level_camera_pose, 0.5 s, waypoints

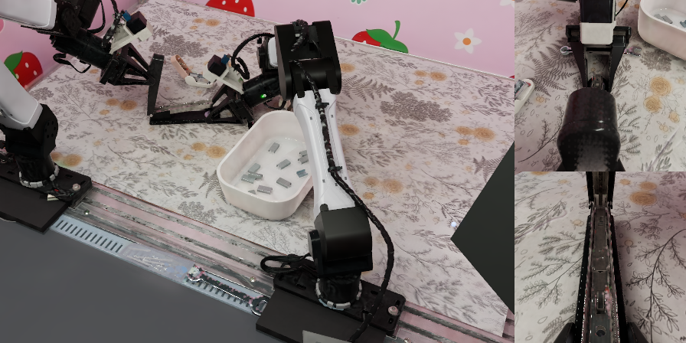R -112 783 1020, -89 46 -7, -7 1 100, 38. L -236 678 1011, 82 57 7, 8 -1 -100, 26. Camera 795, -1 69 73, 100 2 0
R472696505411546493493501600038 L441669503582557507508499400026

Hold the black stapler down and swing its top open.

R472696505412546493493501600000 L425672501581558505506500400024
